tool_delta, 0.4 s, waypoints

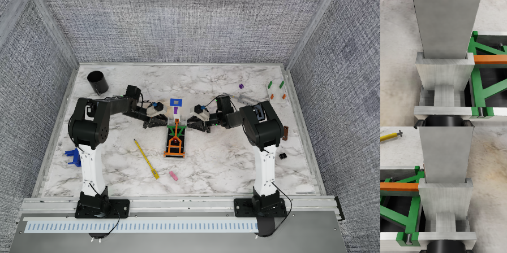R 17 906 520, -93 37 4, 4 1 100, 29. L -103 901 525, 86 51 -3, -3 -1 -100, 29. Camera 923, 2 87 48, 100 -2 0

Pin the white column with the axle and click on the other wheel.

R499500500500500500515 L501498498500500500515
